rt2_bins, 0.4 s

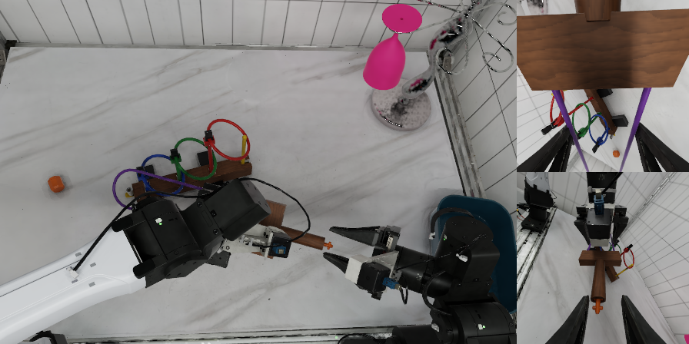R 166 -153 228, 41 87 -27, 82 -23 52, 41. L 222 16 197, 47 -22 -86, -83 23 -51, 72. Camera 0 11 849, 42 -7 -90, -3 -100 6

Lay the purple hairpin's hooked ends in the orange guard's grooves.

0 128 128 128 128 128 128 138 127 130 128 129 127 128 84
